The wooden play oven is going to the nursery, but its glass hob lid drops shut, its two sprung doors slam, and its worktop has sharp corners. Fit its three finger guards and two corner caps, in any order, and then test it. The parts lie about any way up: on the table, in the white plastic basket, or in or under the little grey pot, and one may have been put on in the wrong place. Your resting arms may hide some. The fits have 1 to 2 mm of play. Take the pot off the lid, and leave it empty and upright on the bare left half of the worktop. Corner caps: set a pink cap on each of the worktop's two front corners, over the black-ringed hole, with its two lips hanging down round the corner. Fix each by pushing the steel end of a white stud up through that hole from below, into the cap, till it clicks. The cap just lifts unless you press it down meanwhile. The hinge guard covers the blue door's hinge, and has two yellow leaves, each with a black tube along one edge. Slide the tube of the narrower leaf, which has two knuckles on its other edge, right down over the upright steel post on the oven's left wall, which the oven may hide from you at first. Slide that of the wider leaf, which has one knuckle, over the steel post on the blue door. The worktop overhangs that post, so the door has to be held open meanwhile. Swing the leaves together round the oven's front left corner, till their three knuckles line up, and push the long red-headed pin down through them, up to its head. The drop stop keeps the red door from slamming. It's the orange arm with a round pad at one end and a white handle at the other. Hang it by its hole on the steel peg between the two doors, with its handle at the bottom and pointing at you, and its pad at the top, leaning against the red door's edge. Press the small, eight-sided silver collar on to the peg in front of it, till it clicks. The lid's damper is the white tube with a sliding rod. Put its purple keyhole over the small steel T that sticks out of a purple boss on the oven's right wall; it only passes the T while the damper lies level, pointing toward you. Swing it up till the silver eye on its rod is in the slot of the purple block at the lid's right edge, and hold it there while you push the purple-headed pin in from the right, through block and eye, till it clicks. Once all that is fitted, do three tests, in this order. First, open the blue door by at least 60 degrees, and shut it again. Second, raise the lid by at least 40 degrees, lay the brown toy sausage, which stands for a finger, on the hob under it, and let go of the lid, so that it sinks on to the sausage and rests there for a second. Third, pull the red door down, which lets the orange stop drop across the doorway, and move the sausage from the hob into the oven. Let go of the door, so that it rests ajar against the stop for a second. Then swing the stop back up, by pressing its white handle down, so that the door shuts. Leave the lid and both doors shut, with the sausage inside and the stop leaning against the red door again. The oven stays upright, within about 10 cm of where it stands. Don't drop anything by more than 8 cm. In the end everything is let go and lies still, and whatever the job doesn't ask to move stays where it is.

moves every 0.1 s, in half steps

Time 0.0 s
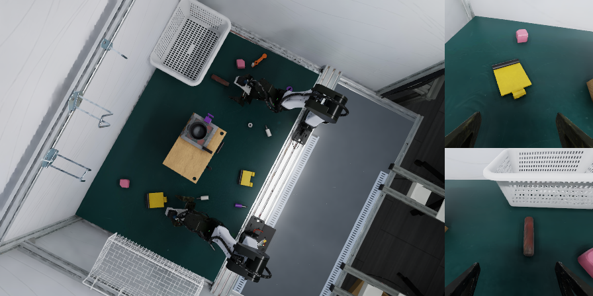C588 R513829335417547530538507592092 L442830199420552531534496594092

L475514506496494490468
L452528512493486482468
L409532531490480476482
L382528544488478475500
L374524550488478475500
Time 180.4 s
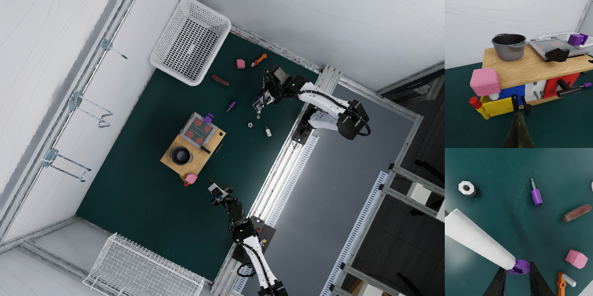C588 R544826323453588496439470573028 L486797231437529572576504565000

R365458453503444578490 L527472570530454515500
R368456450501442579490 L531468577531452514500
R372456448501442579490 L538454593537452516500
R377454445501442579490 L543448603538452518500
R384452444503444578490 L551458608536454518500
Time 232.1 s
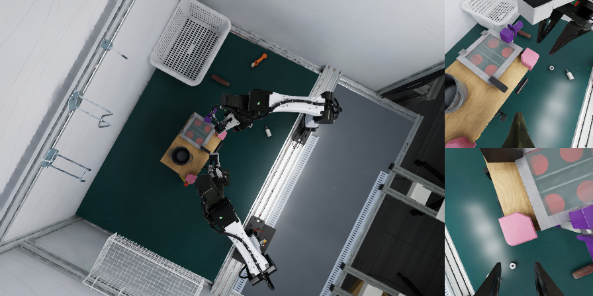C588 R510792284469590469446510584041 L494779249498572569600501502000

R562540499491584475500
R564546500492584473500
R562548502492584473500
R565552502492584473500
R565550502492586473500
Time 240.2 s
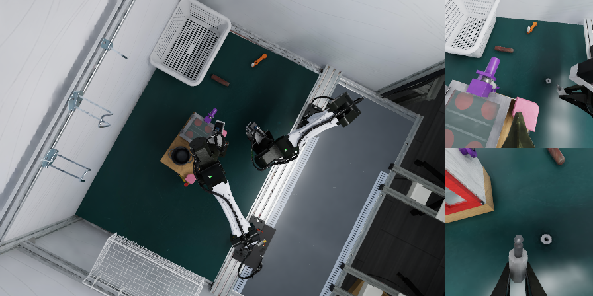C588 R530821277443573537569518570017 L497786279519572567595503469000

R402442489556478563490 L510504501
R418452493550480554490 L510504501
R426454490545484549490 L510504501
R439454491536486543490 L510504501
R445454488530488541490 L507504501
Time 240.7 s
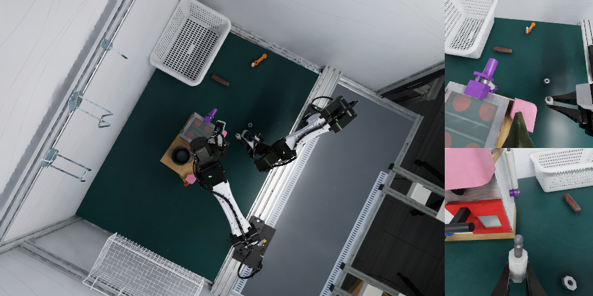C588 R517816276422545543553512584017 L498786279521572567595502468000

R453456491528490538490 L504504501
R456458491525490535490
R460460495522492535490
R462458496520492534490
R467460499519492532490
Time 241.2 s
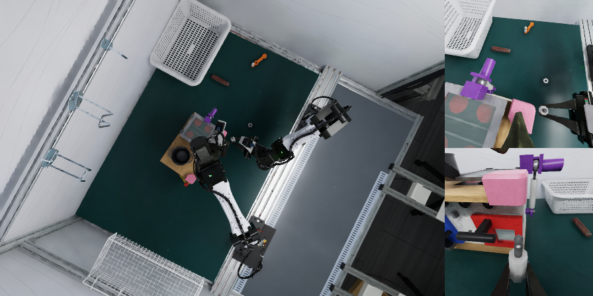C588 R511813273412526541543505590017 L499787279522572566594501467000

R469462503519494532490
R475468506515496528490
R477476506513496524490
R483484509509498517490
R489496509506498511490
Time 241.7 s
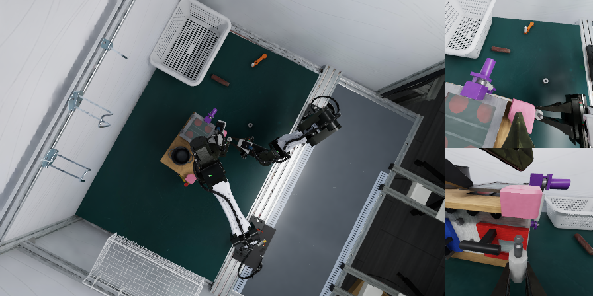C588 R507811274410513541541498591017 L499787279522572566594501467000

R493500507503498508490
R496500504499498507490
R497498503499498507490
R497496503496498507490
R499498504497498506490
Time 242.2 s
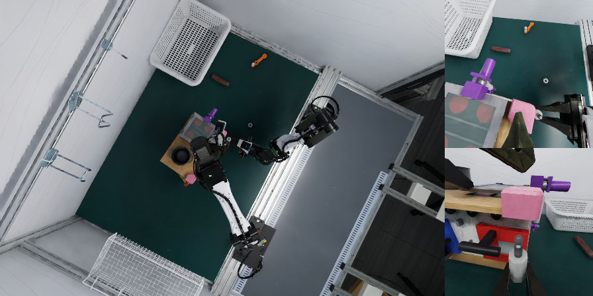C588 R507811274409511541541497591017 L499787279522572566594501467000

R499500504497498506490
R499500504
R497498500
R497494500
R499494499
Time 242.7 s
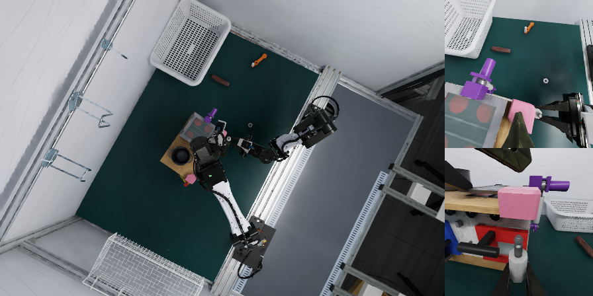C588 R506811274409510540540499592017 L499787279522572566594501467000

hold
hold
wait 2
R485500505501498499490 L500506503
R473500508500496497490 L497512506504500501500
R465500508 L497516509
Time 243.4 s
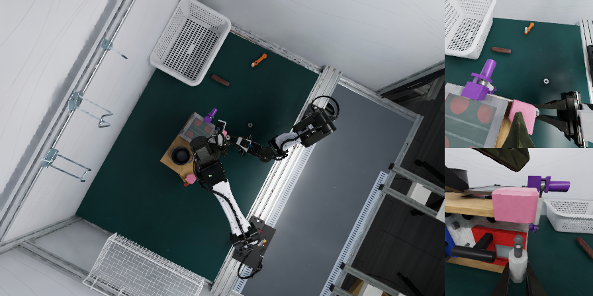C588 R505811276409510540540499592017 L498787279522571567594502467000

R472498498 L499518507
R474500495 L501516501
R479500499 L504518499
R477498506500500500490 L506522494499502499500
R477496506 L506518494
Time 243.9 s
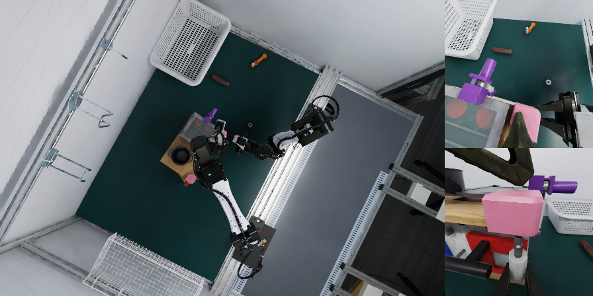C588 R501811278408510539539500592017 L498789281522570568594503467000

R477496503 L507520490
R477494503499502501490 L507524487494500497500
R482494502 L507526484493500499500
R484496499 L507526484491500497500
R490498496 L507526484491500497500
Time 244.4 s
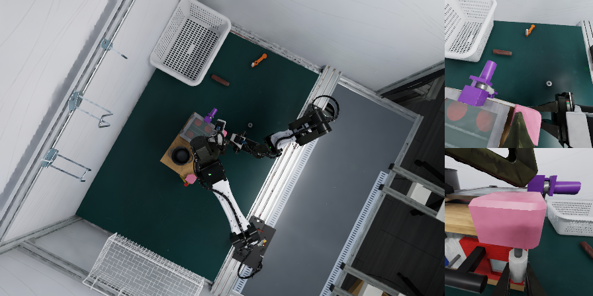C588 R499811279409510540540500592017 L498789281522569569594504467000

R490496496 L507526484491500497500
R491496494 L507526484491500497500
R491496494 L507526484491500497500
R494498497 L507524484490500496500
L507524484490500496500
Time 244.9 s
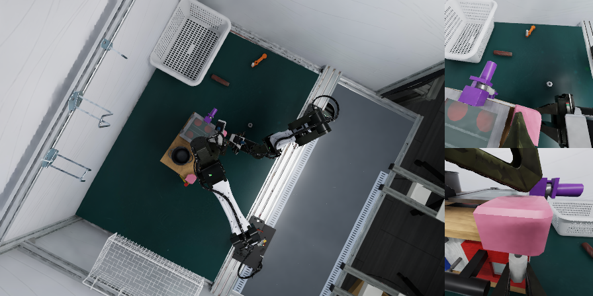C588 R498811278409510540540500592017 L498789281521568570594505466000

L505522486490500496500
L505522486490500496500
L505522486489498495500
L504522487489498495500
L504522487489498495500
L504522487490498496500
L504522487490498496500
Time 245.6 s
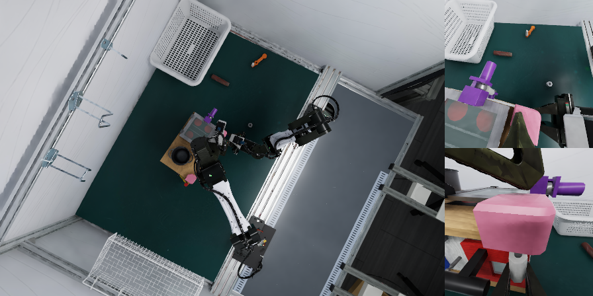C588 R498811278409510540540500592017 L498789281521568570594505466000

L504522487490498496500
L504522490489498495500
L503522491490498496500
L503520491490498496500
L503520491490498496500
L503520491490498496500
L503520491490498496500
L503520491490498496500
R500494500501500499490 L503524491490498496500
R500490500503500497490 L503526491490498496500
R500484500 L503526491490498496500
R501476501 L503526491490498496500
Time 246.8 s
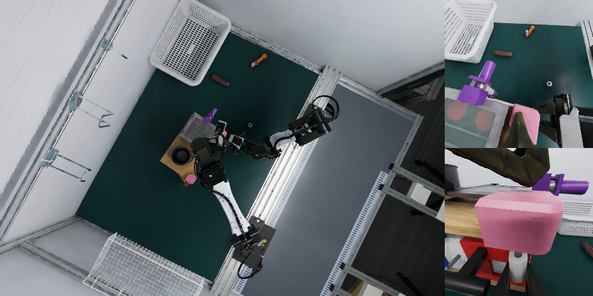C588 R498811278409512540540498592017 L498789281521568570594505466000

R501468501499500504490 L503528491490498496500
R501466501497500506490 L503528491490498496500
R501474501 L503528491489498495500
R501480501 L503528491489498495500
R501482501 L503528491487498496500
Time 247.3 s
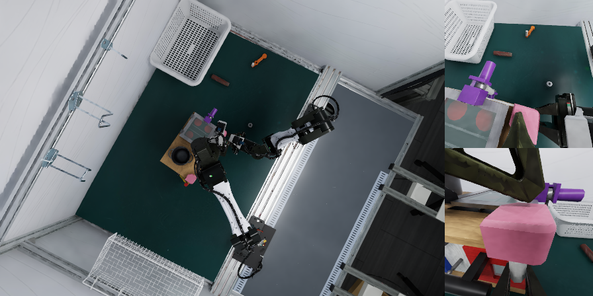C588 R498809278409511540540499592017 L498789281521568570594506466000

R501482501 L503528491487498496500
R501482501 L503528491489498495500
R501482501 L503528491489498495500
R501484501 L503528491489498495500
R500488500 L503528491487498496500
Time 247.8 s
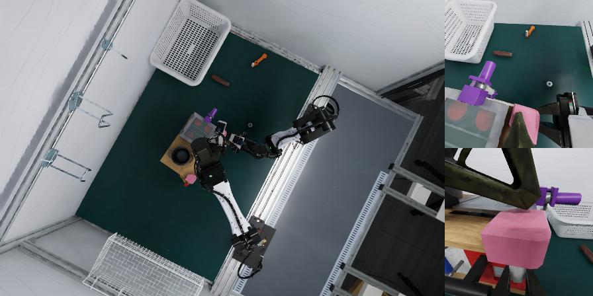C588 R498807278409510540540500592017 L498789281521568570594506466000

R500494500 L503528491487498496500
L503528491487498496500
L503528491489498495500
L503528491489498495500
L503528491489498495500
R500496500501500499490 L503528491487498496500
R500492500503500497490 L503528491487498496500
R501486501 L503528491487498496500
R501482501 L503528491489498495500
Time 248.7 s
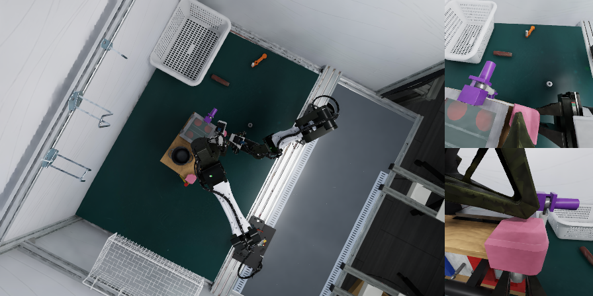C588 R498806278409510540540499592017 L498789281521568570594506466000

R501480501 L503528491489498495500
R499472501 L503528491489498495500
R499472501499500504490 L503528491487498496500
R497472500496500507490 L503528491487498496500
R497480500496500507490 L503528491489498495500
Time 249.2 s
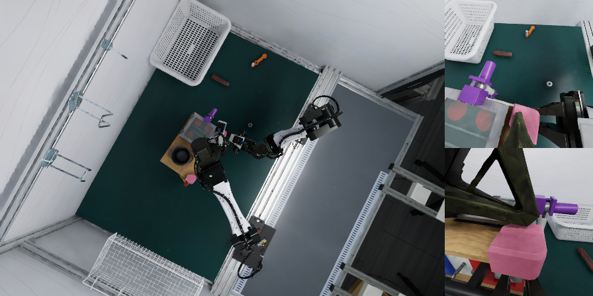C588 R498804278409512539539497592017 L498789281521568570594506466000

R497480500496502507490 L503528491489498495500
R497484500494502509490 L503528491487498496500
R497488500496502510490 L503528491487498496500
R497492500496502507490 L503528491487498496500
R497498500496502507490 L503528491489498495500
R497502500496502507490 L503528491489498495500
R497502500496502507490 L503526491489498495500
R499502501497502506490 L503528491487498496500
L503528491487498496500
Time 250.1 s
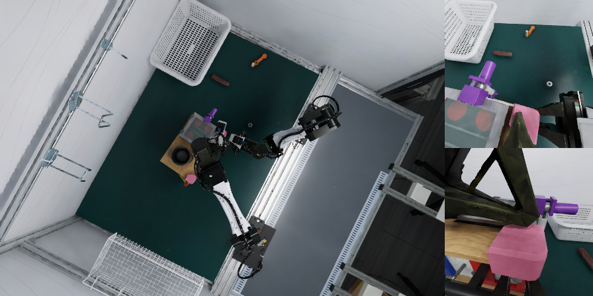C588 R498804278409511539539498592017 L498789281521568570594506466000

L503528491487498496500
L503528491489498495500
L503528491489498495500
L503528491489498495500
L503528491487498496500
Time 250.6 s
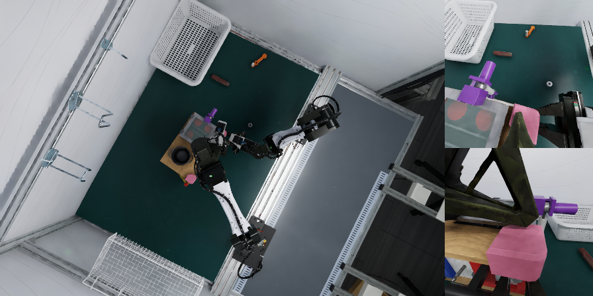C588 R498804278409510540540499592017 L498789281521568570594506466000

L503528491487498496500
L503528491487498496500
L503528491489498495500
L503528491489498495500
L503528491487498496500
L505512483484498493500
R500500500 L509498476480498492500
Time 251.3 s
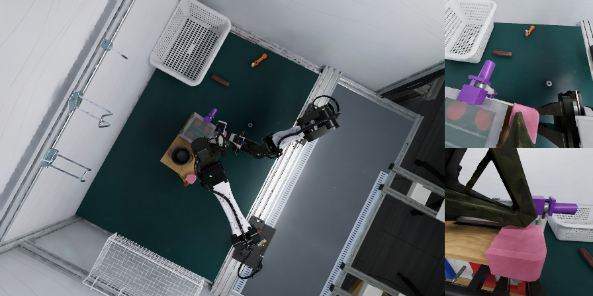C588 R498804278409510540540500592017 L499789280522569569594504466000

R500500500500500500514 L505476480481496493500
R500500500500500500508 L496454496490494496500
R525500497500504500506 L479428490501480504536
R552506492501508496500 L464404482513466513536
R570510482503504491500 L451376450526446519524
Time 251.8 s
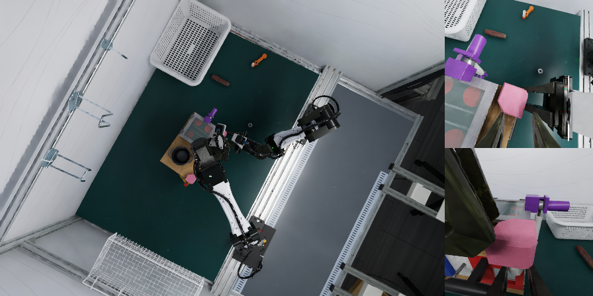C588 R500804279409509541541500591025 L500790273523579557596493472035

R576506468503500491500 L442342422540430525500
R556520491500500483507 L442342402553424529500
R538540515498500473507 L430354402560420533500
R530552543494504463500 L429400412561422529500
R532558559489504456500 L429428423560426527500
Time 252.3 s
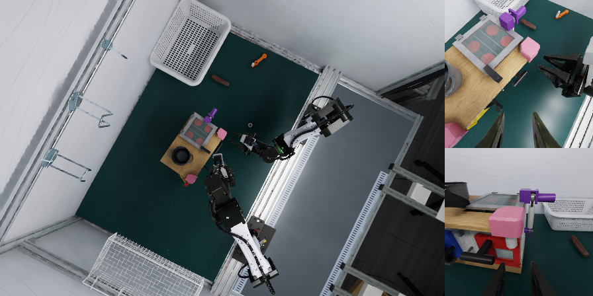C588 R510804278410517540541503591031 L497783244488577563599503515035

R538562567485502452500 L432452426563428524500
R541568570481500448500 L436454425564430526500
R547572576476500441500 L444454434566438527500
R552576578472498437500 L447452446564444526500
R552566581466498437500 L453444471558458526500
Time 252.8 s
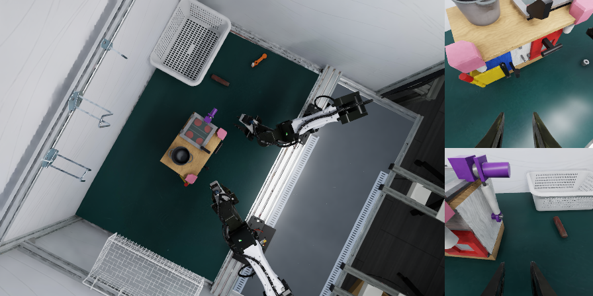C588 R516811296420543542548506587031 L494798222463569562587504548035

R551554580464498440500 L457438489550468523500
R548548577462498441500 L462416511544480523500
R549546573461496443500 L464406523541488523500
R555546570461496443500 L467400529540492522500
R558548570461494440500 L468402530540494522500
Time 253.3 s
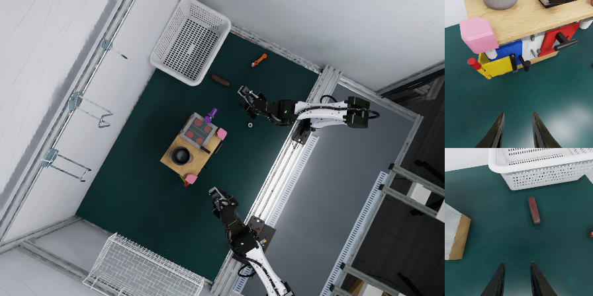C588 R522815320439571537560510579031 L493802218457567561583503555035

R563554572458496437500 L469402529540494522500
R568552577455496434500 L469402529539494523500
R575548584449500432500 L471400530537494522500
R579544588445502430500 L471400530537494522500
R576538588445504433500 L472404529536496521500
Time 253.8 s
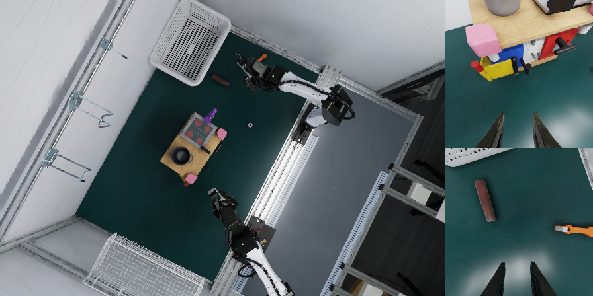C588 R531822347472594522572505569031 L492800218455564563582502557035

R575534581447504437500 L474412527531496519500
R562526563454504447500 L479428524526498517500
R552520547460502455500 L488450521519500512500
R539512526468500469500 L492470514511500508500
R527508515476500479500 L496482510509500506500
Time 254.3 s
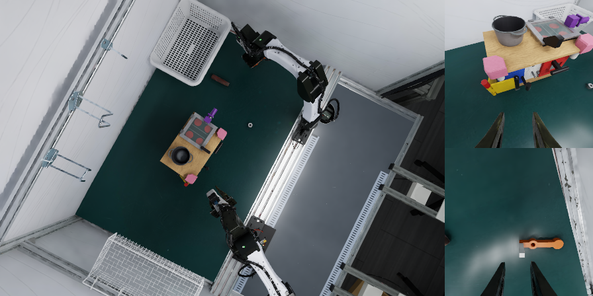C588 R534827368494600507578500563031 L489791221450553568581502558035

R525504494480498483500 L497490506506502503500
R522502480483498486500 L500496503
R522502471484496488500
R522502471486496489500 L503504500
R521502473486496489500 L501506499
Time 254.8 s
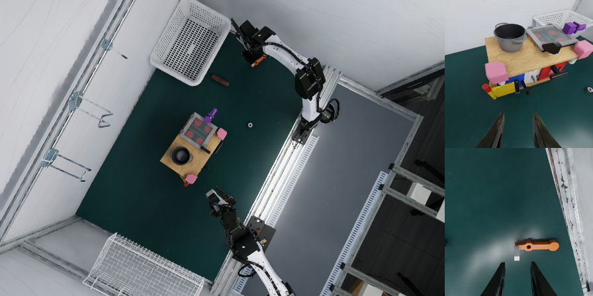C588 R535827370496600505578500563031 L489789222449551570581501559035

R519502474487496490500 L501506499
R518502476487498490500 L501506499
R514504480490498493500 L503506500
R510502484491500494500 L503506500
R504502490 L501506499
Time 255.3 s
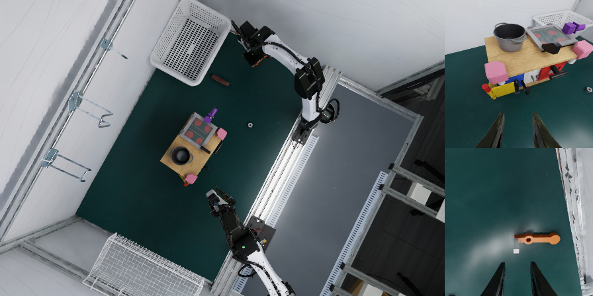C588 R537827367501600500577499564031 L489789222449551570581501558035

R501500496 L501506499
L501506499
L501506499
L501506499
L501506499
R493516504501500504500 L501506499
R489532509504500507500 L501506499
R490548504503500506500 L501506499
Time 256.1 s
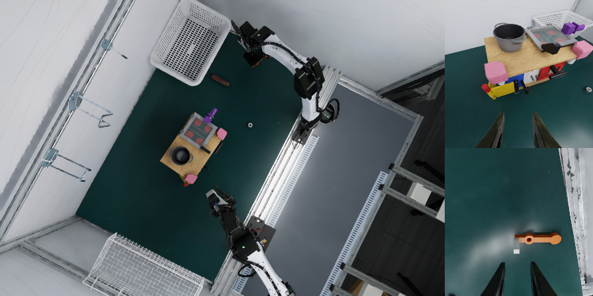C588 R537829367501600500577499564031 L489789222450551570581501558035

R494560500 L501506499
R497562497499500501500 L501506499
R500562494497500500500 L500504500
R501544493
R504528493497500500500
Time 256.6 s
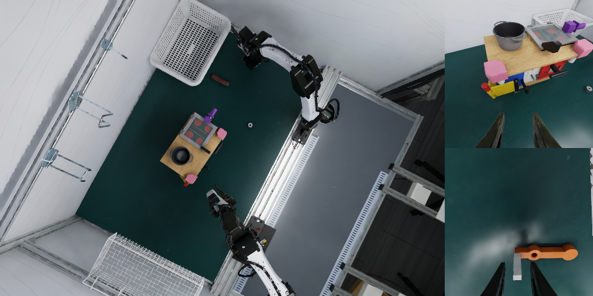C588 R538838366502600498577500564031 L489789222450551570581501558035

R501512496
R501510496
R501510496
R501510496
R501508496
R503510494
R503508494
R503506497
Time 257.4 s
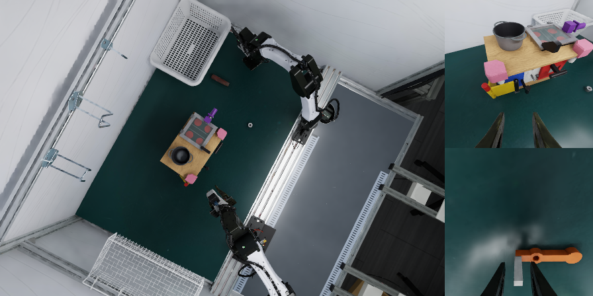C588 R538839366501600498577500564031 L489789222450551570581501558035

R500502500500500500469
R500500500500500500469
R501500499499500499488
R501500499499500499492
R500500500500500500492
R499500501500500500492
R499464501
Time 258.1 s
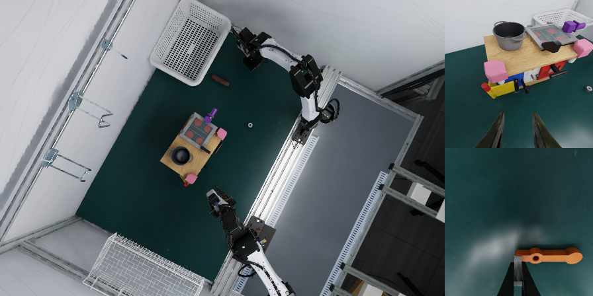C588 R538839365501600498577501564009 L489789222450551570581501558035

R500430500
R499432501
R500448500
R507468493
R506474494
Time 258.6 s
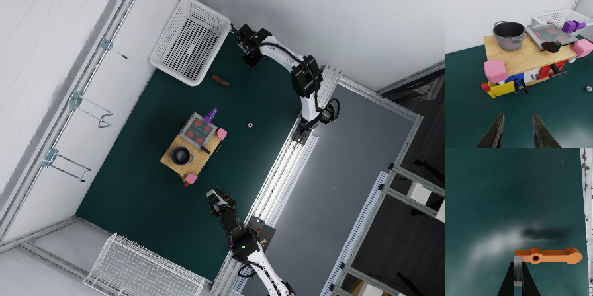C588 R538834366502600496577501564009 L489789222450551570581501558035

R501474499
R499474501
R496476504504500504492
R496480504504500504492
R497490503
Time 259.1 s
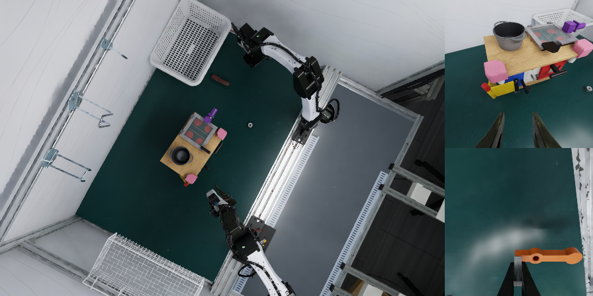C588 R538831366501600498577501564009 L489789222450551570581501558035

hold
R500504500
R500506500
R500506500
R500504500
R500504500
R500504500
R500504500
R500504500
R500504500
R486500497516492510492
R470494496530486518492
R464480465546476528492
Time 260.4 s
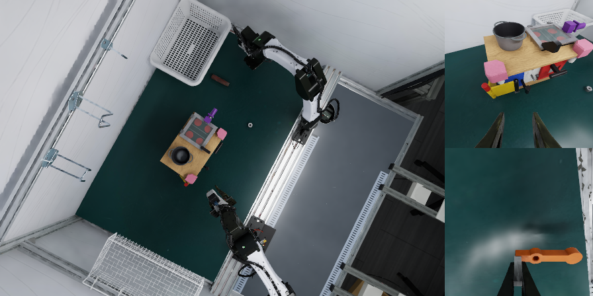C588 R538832363498600502575501566009 L489789222450551570581501558035

R451458444559466534492
R451450422567462537492
R452446417570462540492
R458452414570464537492
R462454413570466537492
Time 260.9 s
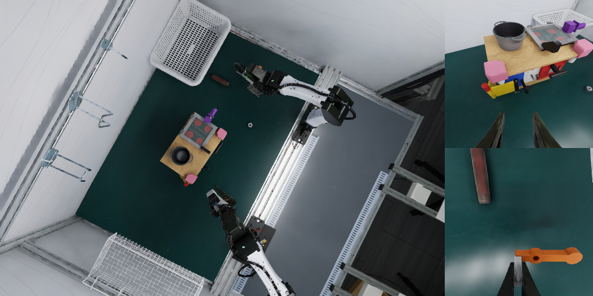C588 R534826339474592530554488583009 L489789222450551570581501558035

R462456416566468536492
R465456419563472536492
R462456424559478534492
R462458424557480533492
R459458424554484533492
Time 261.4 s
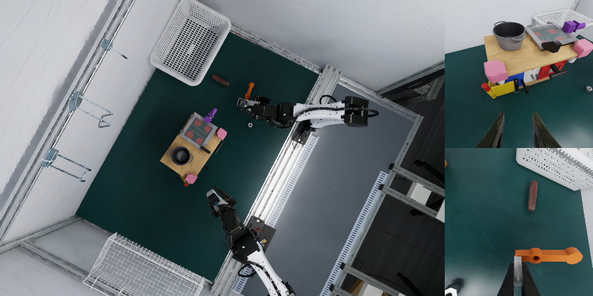C588 R529823315449573545530466589009 L489789222450551570581501558035

R459458424551486533492
R453456413553486532492
R447456402554484533492
R441460382557478530492
R438454371560474533492
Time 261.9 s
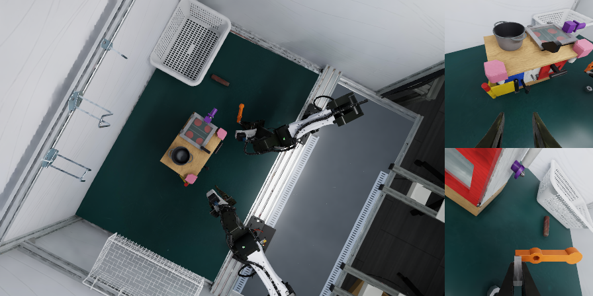C588 R521821290430552549511441580009 L489789222450551570581501558035

R434448358560472533492
R428440350557470536492
R433438357552472536492
R443440367549474533492
R447446385546480530492
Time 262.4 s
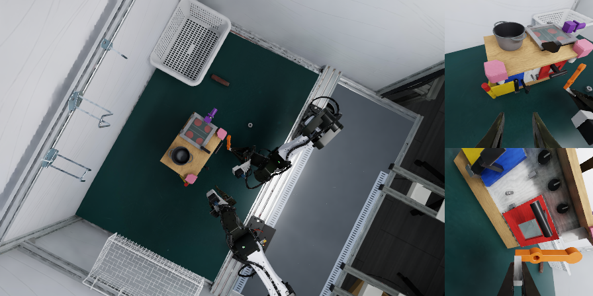C588 R510819260412528540498416554009 L489789222450551570581501558035

R449450395542484529492
R442468422540498528492
R435484440539510523492
R425510480533528521492
R424528513524540518492
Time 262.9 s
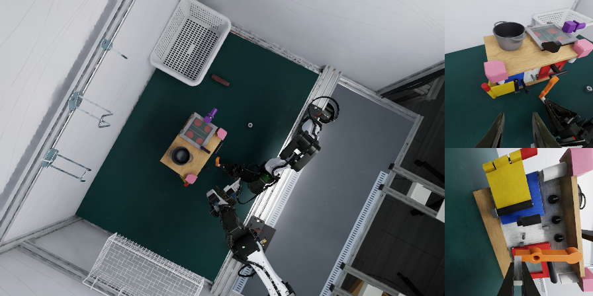C588 R496822243409509541504404528009 L489789222450551570581501558035

R438530529514538514492
R453526538506534511492
R479506527499522510492
R495498514496514510492
R503498511494510509492
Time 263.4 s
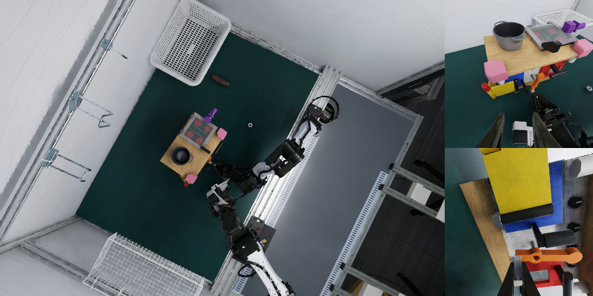C588 R488827246415503553509402520009 L489789222450551570581501558035

R504500510496508507492
R503502508496508507492
R503504508494508506492
R503504508494506506492
R503502506496504504492
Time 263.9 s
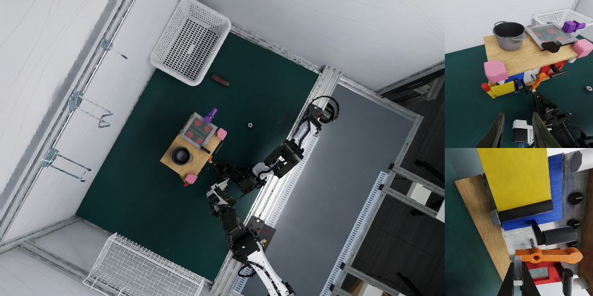C588 R489827247417502555512403520009 L489789222450551570581501558035

hold
hold
hold
hold
hold
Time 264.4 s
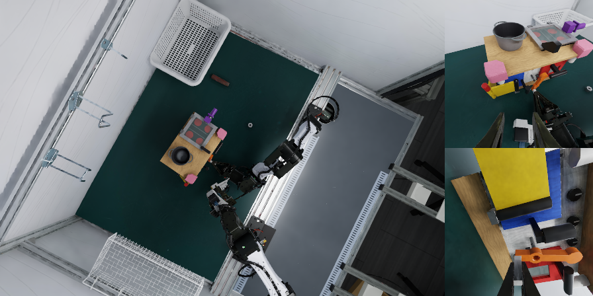C588 R489827248417501556513403522009 L489789222450551570581501558035

R493498504
R490498510
R490498510
R493498504
R496498499
